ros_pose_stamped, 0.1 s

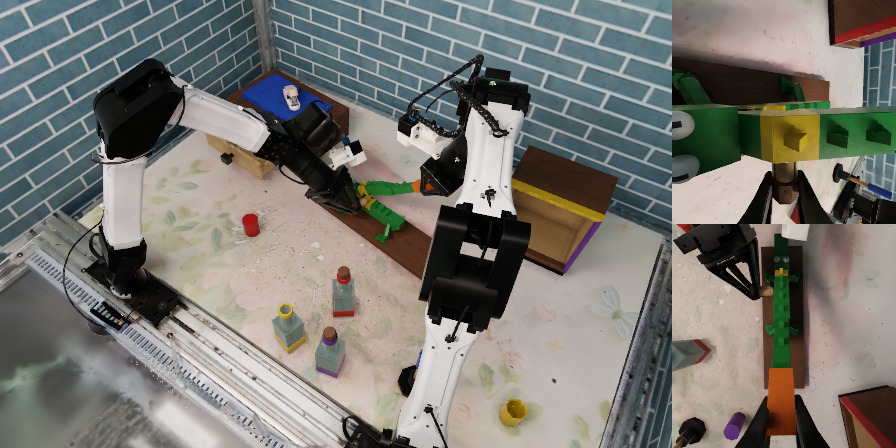R 397 -110 205, 5 40 -91, 99 -15 -1, 18. L 370 28 80, 19 -71 -67, -12 -70 71, 19. Camera -164 -296 817, 51 35 -78, 57 -82 0
right_pose: {position: {x: 0.3972, y: -0.1099, z: 0.2052}, orientation: {x: -0.743, y: -0.636, z: -0.154, w: 0.137}}
right_gripper: {position: 0.0181}
left_pose: {position: {x: 0.3705, y: 0.0283, z: 0.0802}, orientation: {x: 0.914, y: -0.017, z: 0.114, w: 0.389}}
left_gripper: {position: 0.0191}

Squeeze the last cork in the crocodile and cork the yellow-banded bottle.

right_pose: {position: {x: 0.3972, y: -0.1097, z: 0.2054}, orientation: {x: -0.743, y: -0.637, z: -0.155, w: 0.138}}
right_gripper: {position: 0.0139}
left_pose: {position: {x: 0.3720, y: 0.0315, z: 0.0785}, orientation: {x: 0.918, y: -0.016, z: 0.099, w: 0.385}}
left_gripper: {position: 0.0068}
